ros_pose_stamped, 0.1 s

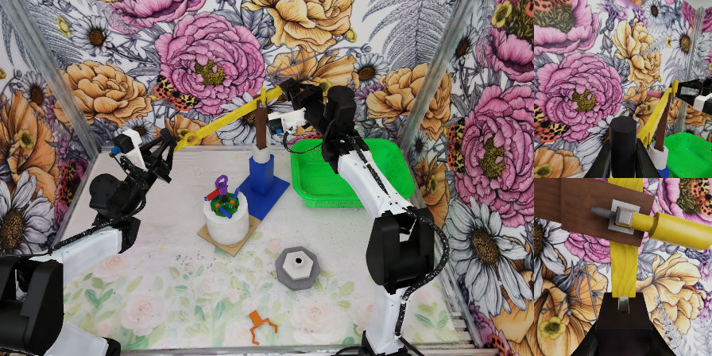R 567 -131 384, 87 49 1, -12 20 97, 36. L 431 174 343, 81 -49 33, -54 -83 11, 20. Camera -145 -50 876, 65 -1 -76, -2 -100 0
right_pose: {position: {x: 0.5671, y: -0.1308, z: 0.3838}, orientation: {x: 0.281, y: 0.647, z: 0.568, w: 0.425}}
right_gripper: {position: 0.0359}
left_pose: {position: {x: 0.4305, y: 0.1744, z: 0.3433}, orientation: {x: 0.566, y: -0.121, z: 0.772, w: 0.264}}
left_gripper: {position: 0.0203}

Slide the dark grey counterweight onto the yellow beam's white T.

right_pose: {position: {x: 0.5742, y: -0.1268, z: 0.3816}, orientation: {x: 0.283, y: 0.646, z: 0.567, w: 0.426}}
right_gripper: {position: 0.0000}
left_pose: {position: {x: 0.4303, y: 0.1743, z: 0.3432}, orientation: {x: 0.565, y: -0.122, z: 0.772, w: 0.264}}
left_gripper: {position: 0.0000}
